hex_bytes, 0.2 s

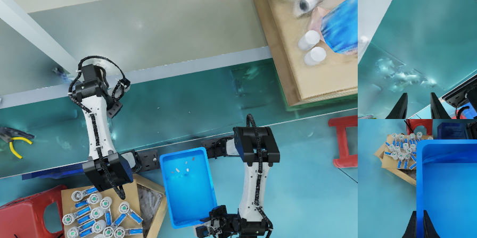R 89 954 -222, -69 71 -13, -19 -1 98, 8. L -257 950 195, -1 100 0, 78 1 -62, 30. Camera 1082, 0 99 16, 100 0 0

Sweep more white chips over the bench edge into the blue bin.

8138FA7F480480280DFFF7FA806803800800800AE2
